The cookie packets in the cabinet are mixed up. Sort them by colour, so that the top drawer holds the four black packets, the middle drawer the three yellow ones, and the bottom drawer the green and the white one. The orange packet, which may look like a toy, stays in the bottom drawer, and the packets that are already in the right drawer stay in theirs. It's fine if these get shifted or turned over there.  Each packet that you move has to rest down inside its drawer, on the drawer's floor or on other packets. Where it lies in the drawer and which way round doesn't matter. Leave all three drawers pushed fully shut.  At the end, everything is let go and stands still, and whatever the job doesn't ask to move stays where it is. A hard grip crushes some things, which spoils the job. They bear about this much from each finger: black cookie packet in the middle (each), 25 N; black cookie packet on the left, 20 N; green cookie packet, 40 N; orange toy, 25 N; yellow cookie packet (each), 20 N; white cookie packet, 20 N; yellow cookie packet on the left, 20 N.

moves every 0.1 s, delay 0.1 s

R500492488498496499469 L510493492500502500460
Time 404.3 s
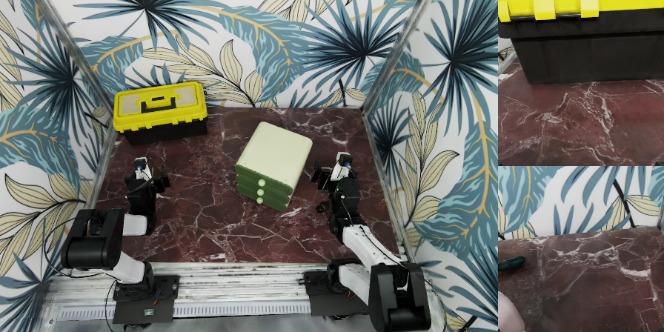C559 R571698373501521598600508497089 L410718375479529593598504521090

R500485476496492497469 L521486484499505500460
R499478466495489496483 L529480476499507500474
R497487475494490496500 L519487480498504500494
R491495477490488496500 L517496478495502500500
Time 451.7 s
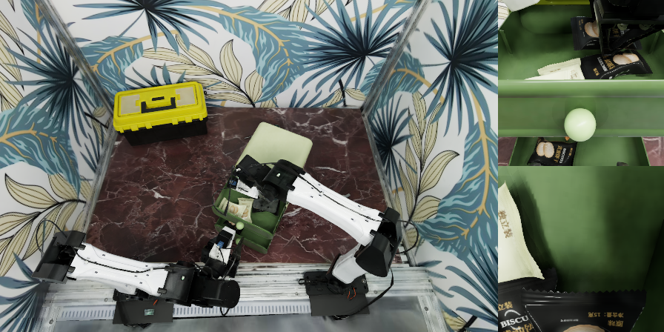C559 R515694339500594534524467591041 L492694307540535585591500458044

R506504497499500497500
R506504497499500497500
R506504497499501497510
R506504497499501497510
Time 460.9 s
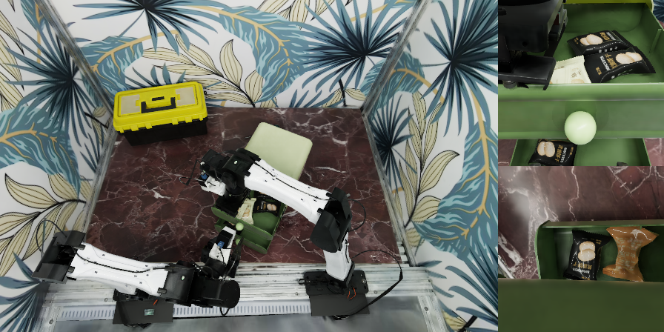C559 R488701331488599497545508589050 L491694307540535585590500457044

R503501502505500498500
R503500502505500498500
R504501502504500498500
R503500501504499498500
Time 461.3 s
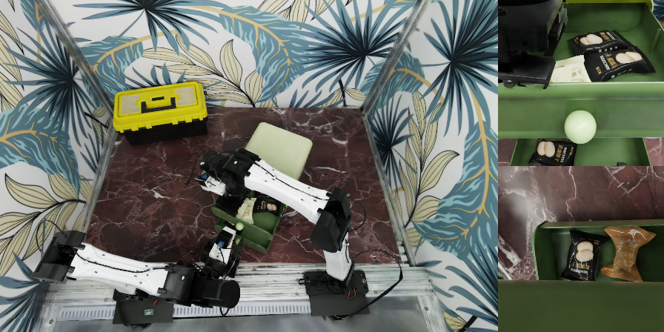C559 R489701331489599497545508589050 L491694307540535585590500457044

R503500501504499499500
R503500501504499499500
R503500501504499499500
R503501501504499498500
R503501501504499498500
R503500501503499498500
R503500500
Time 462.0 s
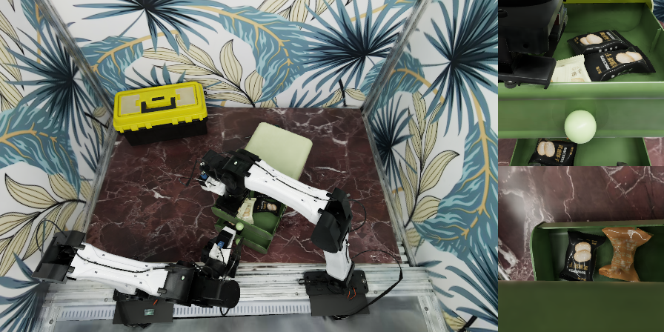C559 R489701331489599499545506589050 L491694307540535585590500457044

R502500500
R502500500
R502500500
R502500500
R502500500
R502500500502500499495
R502500499501500500495
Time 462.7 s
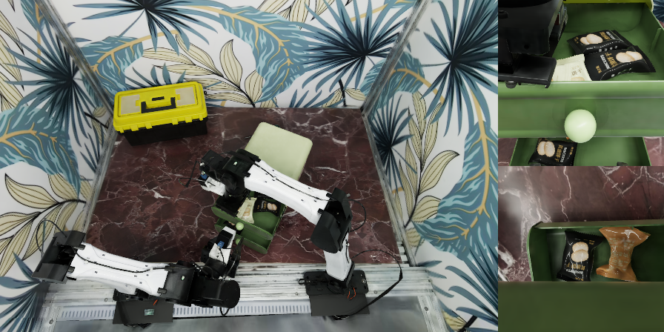C559 R489701332490600501545504589049 L491694307540535585590500457044

R501500498500500500494
R501500497499500500494
R501500497499500500494
R500500497498500501494
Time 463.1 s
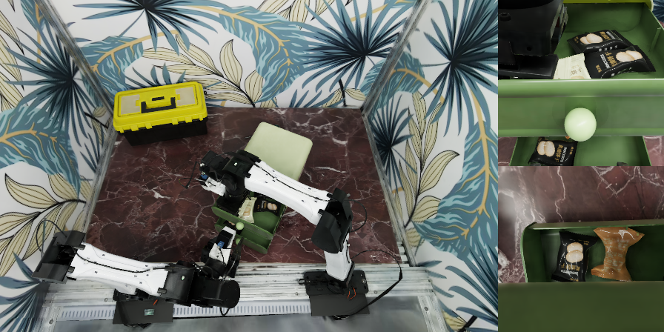C559 R489701333490600502545502589040 L491694307540535585590500457044

R500500496498500501494
R500500496498500501494
R500500496
R500500496
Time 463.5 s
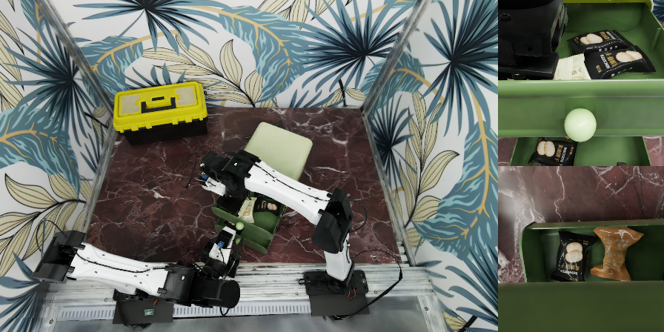C559 R489701333491600503545502589037 L491694307540535585590500457044

R500499496
R500499497498500500507
R500499497
R500499497
R500499497
R500499497
R500499497
R500499497
R500500497
R500500497
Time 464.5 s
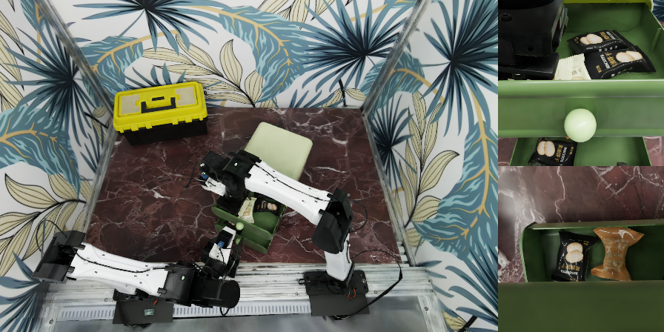C559 R489701332490599502545503589036 L491694307540535585590500457044

R500500498
R500500498
R500500498
hold
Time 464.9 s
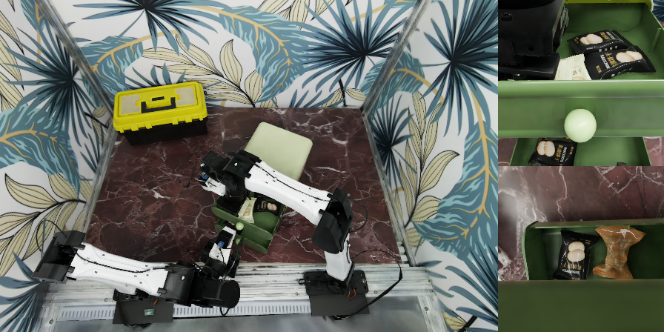C559 R489701332490600501545503589036 L491694307540535585590500457044

hold
hold
hold
R499500502
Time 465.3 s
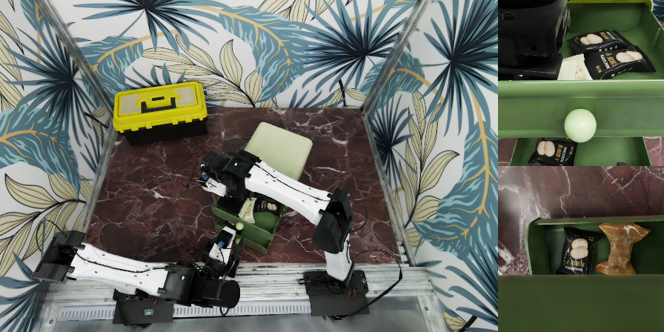C559 R490701331491600500545504589036 L491694307540535585590500457044

R499500502
R501489501
R504478500
R506468499502500501500
R508465497
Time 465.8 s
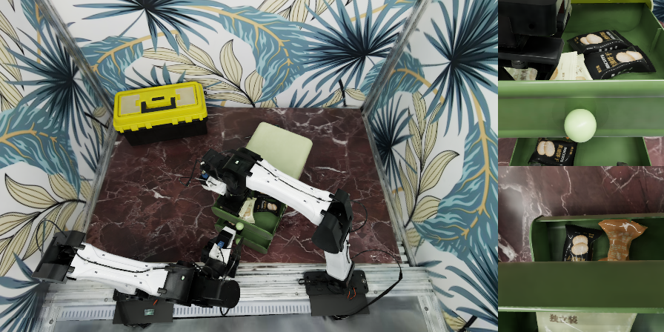C559 R490696331489599501545504589036 L491694307540535585590500457044

R512463495504500504500
R515460494506499508500
R515462494507499510500
R522460491510499515500 L504500507
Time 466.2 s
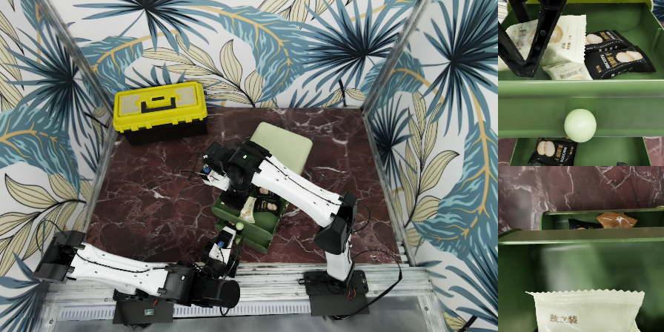C559 R493685330485599503545504589036 L491694307540535585590500457044

R528464489511499517500 L507500514
R524474492510499515500 L508501514
R521477495512499517500 L510503513500502502500
R522483496512498518500 L511505513500504503500
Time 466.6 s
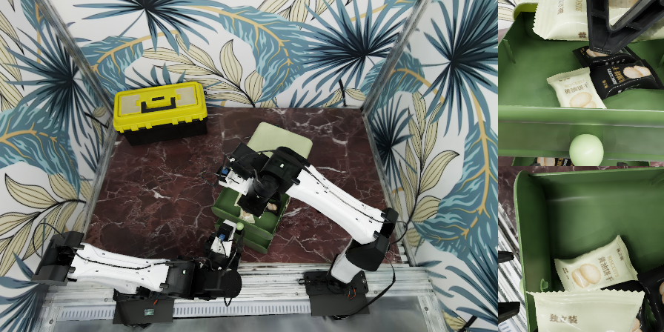C559 R503676323472596510544504590036 L493693312538534586592497460044

R521488497511498516500 L510506512500504503500
R523482496513498519500 L511507516500504503500
R522480495514498521500 L514507518500504503500
R521483496513498519500 L514507518500504503500
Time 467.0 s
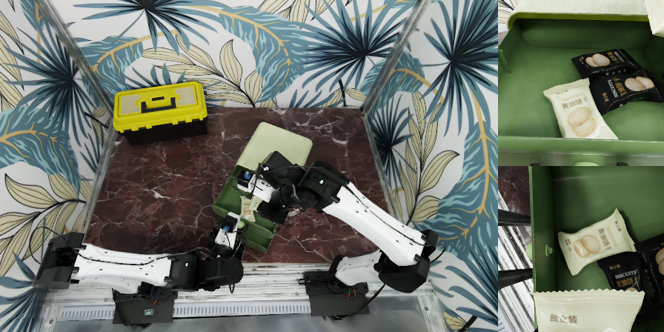C559 R515674319460590516544504590036 L496693318538534586592498461044

R522481495514498519500 L516506522500504503500
R522481495514497519500 L519504525500504502500
R520485495513497517500 L519502524500504501500
R509487499511497513500 L523497527500505499500
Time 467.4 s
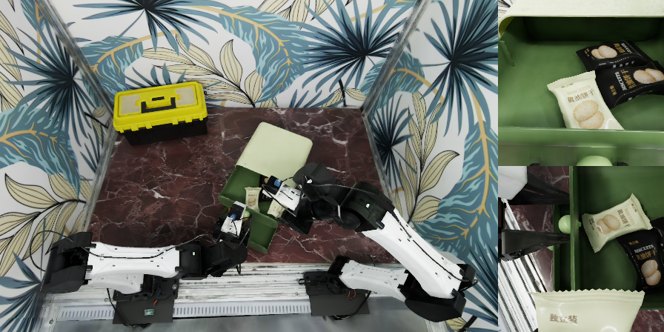C559 R526671315447581524545503589036 L498696327535536586592501462044

R497490503508496508500 L526493531501505498500
R491493507506497505500 L523493524501505498500
R491496510505498504500 L524493526501505498500
R492494510506499504500 L525493528501505498500
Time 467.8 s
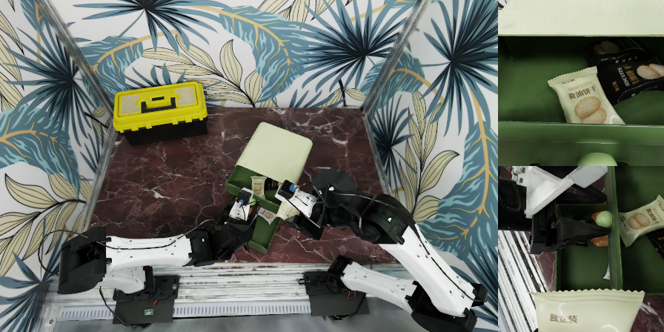C559 R527669313443578524542503590036 L503696336536537586592502461044

R493493509506499505500 L523493524501505498500
R493494509506499504500 L522493523501505498500
R494493509506499504500 L521494522501505498500
R494494509506499504500 L520493521501504498500
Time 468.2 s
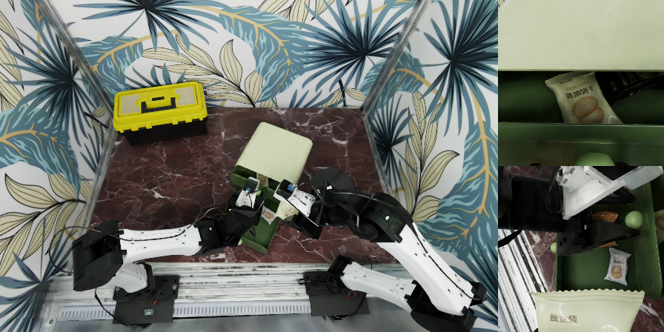C559 R527669313443578524542503591036 L507696345536537586592502461044

R494493508506499504500 L518494517501504497500
R494493508506500505500 L515494512501504498500
R494493508506500505500 L514494511501504498500
R494493509506500504500 L512494508501504498500
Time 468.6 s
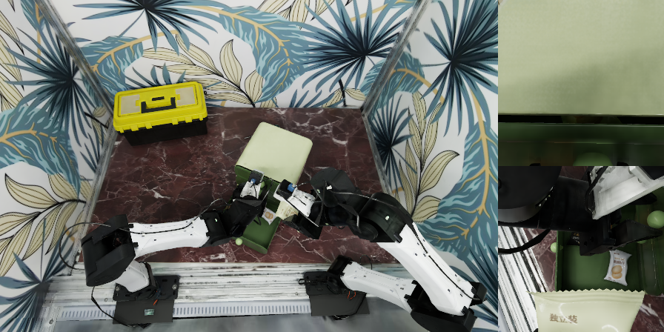C559 R527669313442578524542503591036 L510695350536538585592502460044

R494494509506500504500 L510495504502503498500
R495494509506500504500 L508495503502503497500
R495494509506500504500 L508495503502502497500
R495494510506500504500 L501495490501502497500
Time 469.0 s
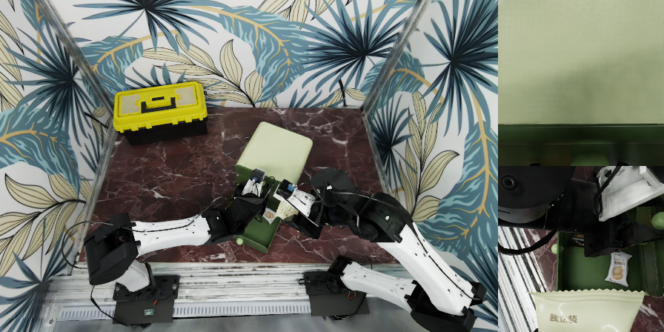C559 R527669313442578524542503591036 L511696350537538585591502459044

R494494509506500504500 L494495477501502497500
R494494509506500504500 L489505469501502497500
R494494509506500504500 L485515467501501497500
R495494509506500504500 L489528480
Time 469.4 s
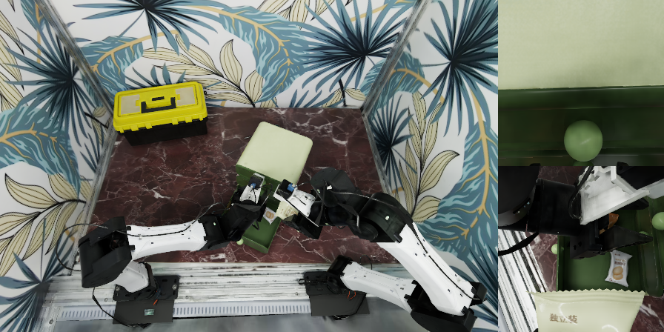C559 R527669313442578524542503591036 L509698343540538584590502457044

R495494509506500504500 L494535492501498497500
R495494509506500504500 L498533499502498496500
R494495509505500504500 L504527506502499496500
R494495509505500504500 L507517511502500496500
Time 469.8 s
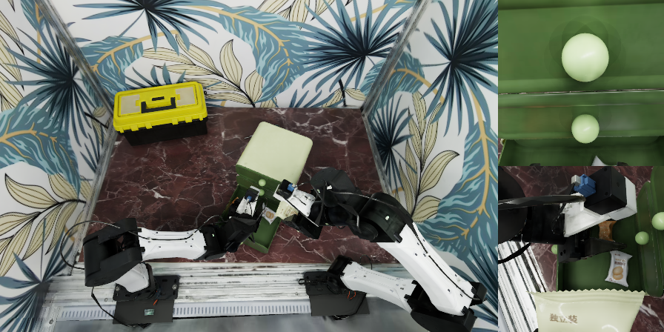C559 R526669314442578524542503591036 L507710341538539584590503458044

R495495508505500503500 L509508513502500495500
R495496507505500503500 L508505512502501496500
R496496507504500503500 L510501510501502497500
R496496507504500503500 L512497508501503497500
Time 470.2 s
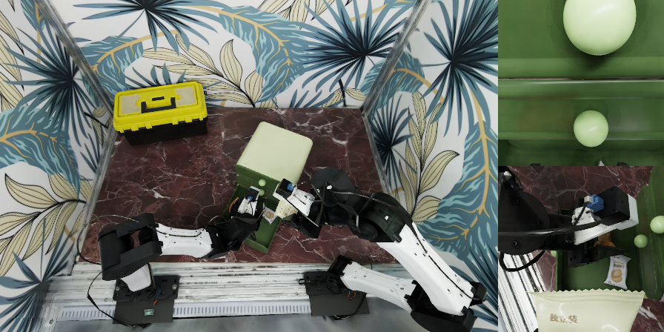C559 R526669314442577525542503591036 L508714345537537585592502460044

R496496507504500502500 L512495509501503497500
R496496507504499503500 L511495507501503498500
R496496507504500503500 L510498507501503499500
R496495506504500503500 L510499507501503499500
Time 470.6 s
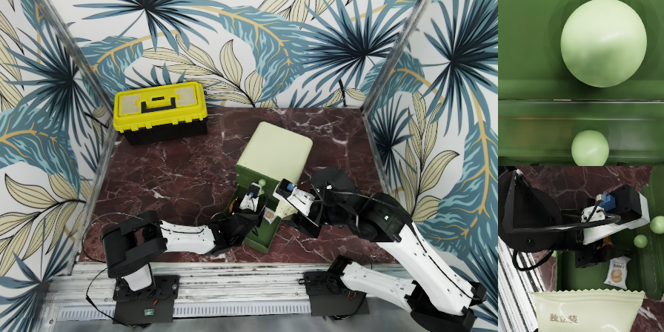C559 R526669314442577525542503591036 L509713348537536585592500460044

R495496506504499503500 L509499506501503499500
R495496506504500503500 L508499504501503499500
R496496506504500503500 L507498501501503499500
R496496506504500503500 L506498500501503499500
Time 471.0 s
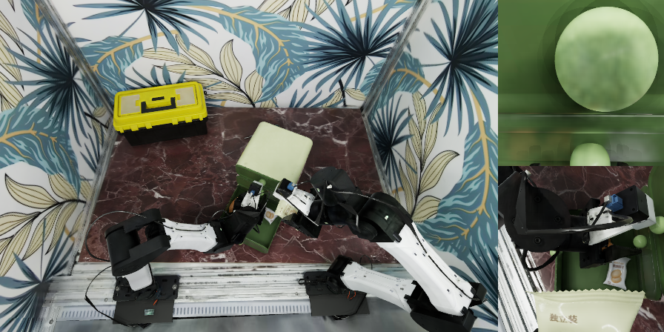C559 R526669314442577525542503591036 L510713349537536585592501460044

R496497506504500502500 L506498500
R495497506504500502500 L506498500
R496497506504500502500 L506498500
R496497507504500502500 L506499500
R496496507504500502500 L506498500
R496496507504500502500 L504499500
R497496506504500503500 L504499500
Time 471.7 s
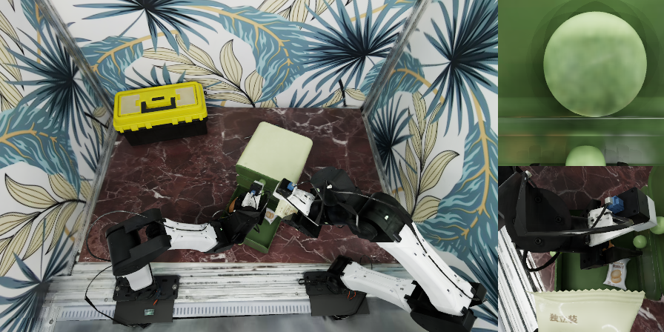C559 R526669314442577525542503591036 L511713349538536585591501459044

R497495506504500503500 L503499500
R497496506504500503500 L503499500
R496496506504500502500 L503499500
R496496505504499503500 L503499500
R496496506504500502500 L503499500
R496496506504500503500 L503499500
R496496506504500502500 L502500501
R496496506504500503500 L502500501
R496496506504500502500
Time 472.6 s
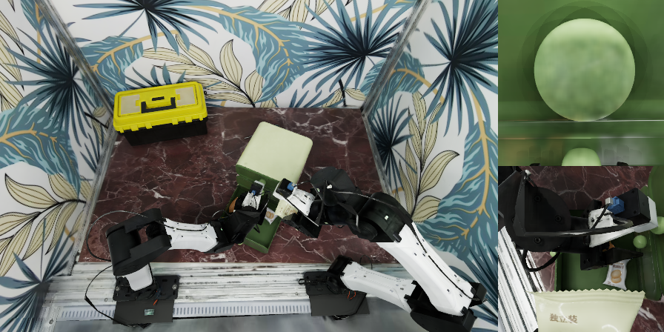C559 R526669314442577525542502591036 L511713349539536585591500458044

R496496507504500503500
R496497507504500502500
R496496506504500503500
R496496506504500503500
R496496506504500503500
R496497506504500502500
R496497506504500502500 L500500500500500500473
R496497507504500502500 L500500500500500500473
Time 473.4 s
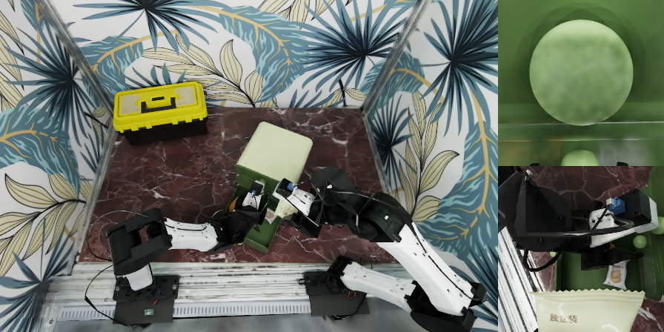C559 R526669314442577525542502591036 L512713349540535585590500457032

R496497507504500502500 L498500495500500500485
R496496507504500502500 L495500491500500500494
R497496506504500503500 L489500480500500500494
R497496506504500503500 L482501472500499500494
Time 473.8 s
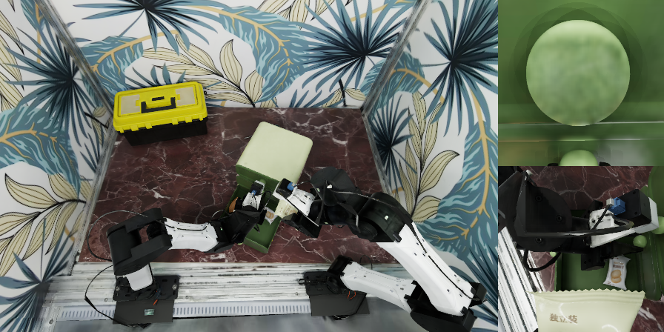C559 R526669314442577525542502591036 L512713349540535585590500457023

R496496506504500503500 L477501461500499501504
R496497506504500502500 L475501458
R495497506504500502500 L475501458
R496496506504500502500 L475501458
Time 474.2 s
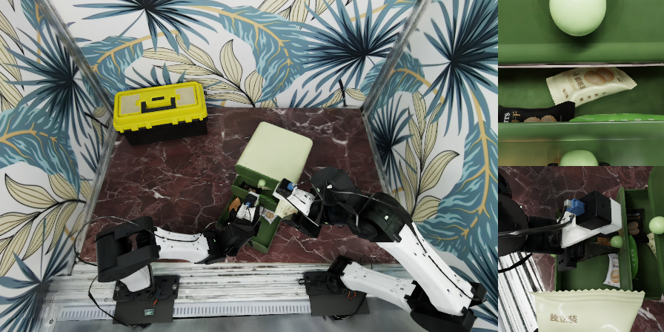C559 R526669314442577525542502591036 L506713337540535585590500457023

R496496507504500502500 L475501459
R497496506504500503500 L477501463
R497496506504500503500 L481501470
R496496506504500503500 L483501476
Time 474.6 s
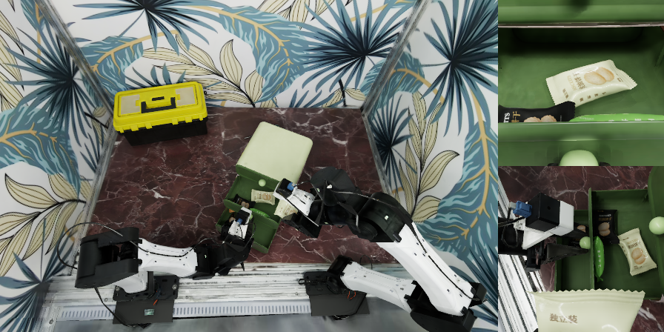C559 R526669314442577525542502591036 L501713325540535585590500457023

R495497506504500502500 L484501479
R496497506504500502500 L485501481
R496496507504500502500 L486501483
R496496507504500502500 L487500486
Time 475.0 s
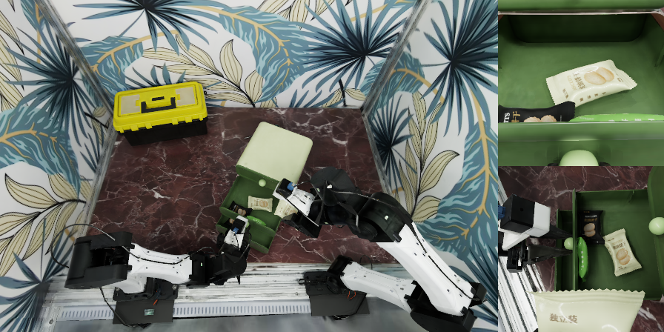C559 R526669314442577525542502591036 L499714320540535585591500458023

R497496507504500503500 L488500489
R497496506504500503500 L489500490
R496496506504500503500 L489500490
R496497506504500502500 L488500489
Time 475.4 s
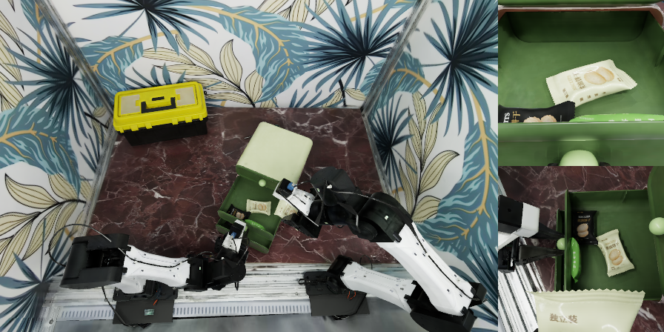C559 R526669314442577525542502591036 L498714318540535585591500458023

R496496506504500502500 L488500489
R496496506504500502500 L490500492
R497496507504500502500 L491500495
R497496506504500503500 L492500497
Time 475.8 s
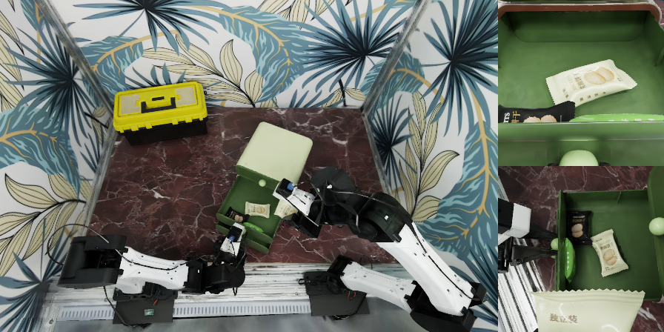C559 R526669314442577525542502591036 L497714316540535585591500458023

R497496506504500503500 L492500497
R496496505504500503500 L492500497
R496497506504500502500 L492500497
R496497506504500502500 L492500497
R496496507504500502500 L493500498
R496496507504500502500 L495500500
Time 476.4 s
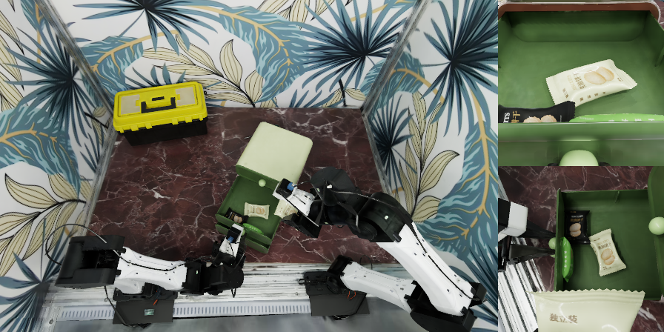C559 R526669314442577525542502591036 L496714315540536584590500457023

R496496507504500503500 L497500501
R497496506504500503500 L497500501
R497496506504500503500 L497500501
R496496506504500502500 L497500502
R496496506504500502500 L498500502
R496496506504500502500 L498500502
R497496506504500503500 L498500502
R497496506504500503500 L498500502
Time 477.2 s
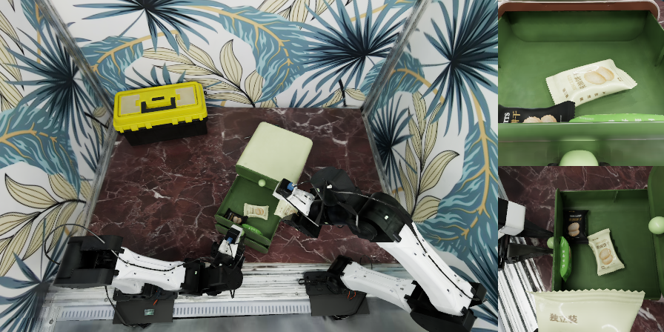C559 R526669314441577525542502591036 L495714314540536584590500457023

R497497506503500502500 L498500502
R497497505503500502500 L498500502
R497497504503500502500 L498500502
R497497504503500502500 L498499501
R497497504503500502500 L498500502
R497498505503500502500 L498500502
R498498505503500502500 L498500501
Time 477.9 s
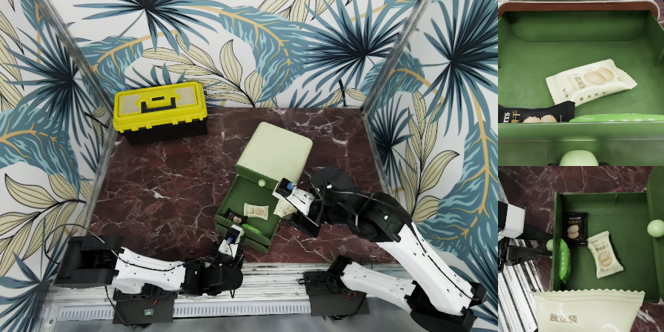C559 R525669315441576526542502591036 L495714314540536584590500457023

R498498504 L498499502
R499497503 L498500502
R499497502 L498500502
R496506507503501493500 L498500501500499500521
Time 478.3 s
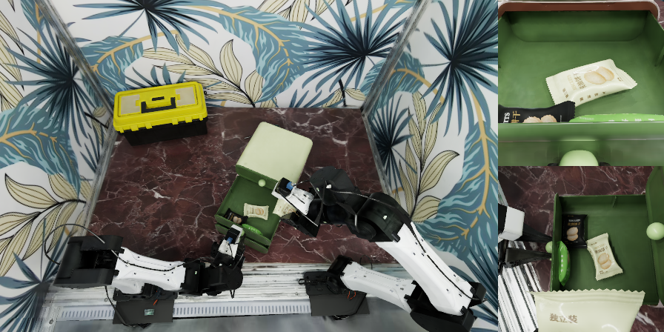C559 R525669315441576526541502591036 L495714314540536584590500457023

R492515512504503486500 L498499501500499500521
R490521516506504480500 L498500501500499500514
R491524521506507477500 L498501501
R495520523508509477500 L499502501
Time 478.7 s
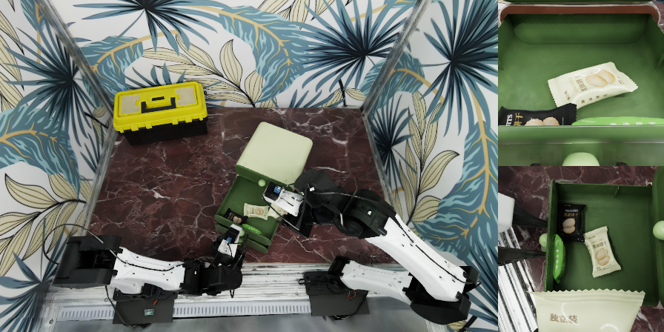C559 R521677317455585526539492592036 L495713315540535585590500457043

R497517523509510477500 L499503501
R499514522510509478500 L495502494
R498516522509509477500 L492502487
R499523524509509476500 L489503481
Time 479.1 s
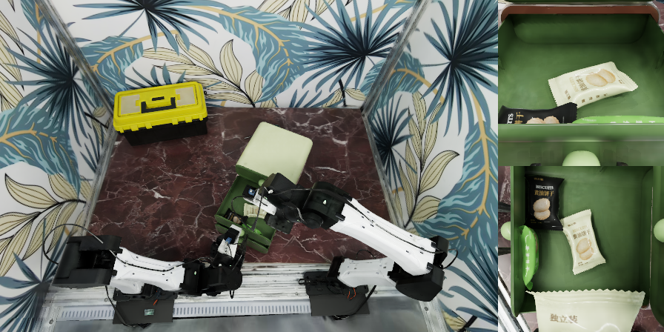C559 R517685322478592533539477589036 L495713313541535584590499457043

R499527525509508476500 L486504481
R502530526508507480500 L488504489500497502500
R504531526508506485500 L491503497500497502500
R505524522507504491500 L495500502500497501500
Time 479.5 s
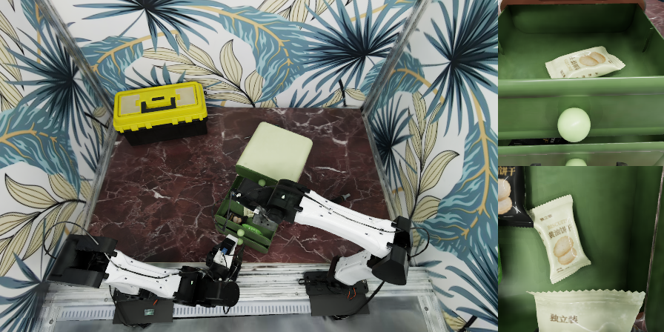C559 R515696328500592538536464586036 L492714307541536584590501456043

R506525521506503494500 L499498502
R505524521505502497500 L500498501
R504525520504501498500 L501498501
R502519516503500498500 L501498501
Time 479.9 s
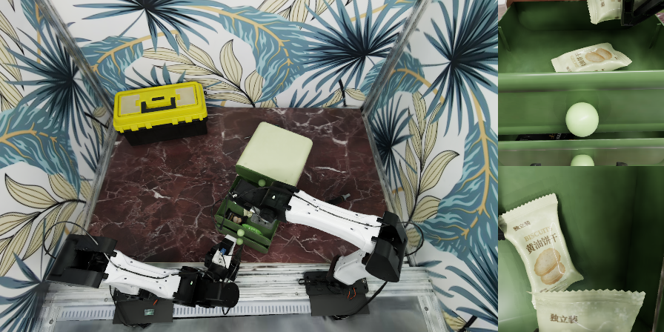C559 R516704333504591540538461584036 L491714307540536584590501457043

R501515514503500498500 L501498501
R501513512503500498500 L501498501
R504514511502500498500 L501498501
R505513510502500497500 L501498501
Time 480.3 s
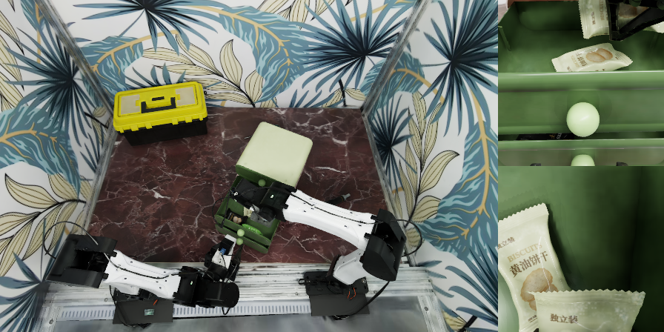C559 R516708336503591541538460584036 L491714307540536584590501457043

R504509508501500497500 L501498501
R503509507501500497500 L502498501
R504510506501500497500 L502497501
R505511506501500497500 L502497501
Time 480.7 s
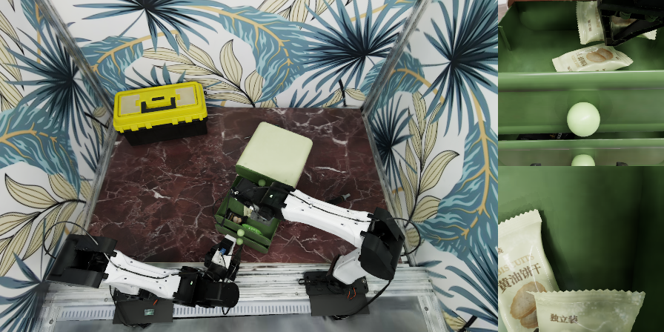C559 R516711337503591542538460583036 L491714307540536584590501457043

R506511506501500497500 L502497501
R505508505501500497500 L502497501
R505506504 L502497501
R504504503 L502498501
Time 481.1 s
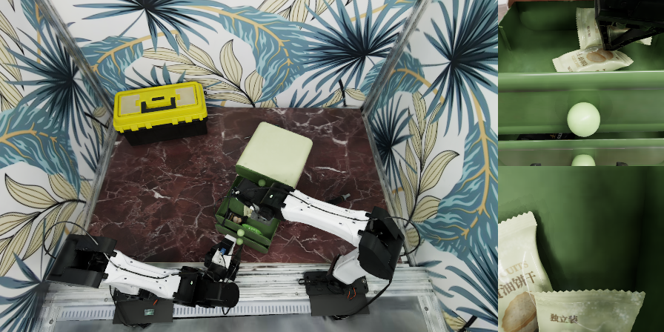C559 R516712338503590542538460583036 L491714307540536584590501457043

R505504502500500497500 L501498501
R506504502500500496500 L501498501
R506504502500500496500 L502498501
R506504502500500497500 L502498501
R506503502500500497500 L502498500
R506503502500501497500 L502498500
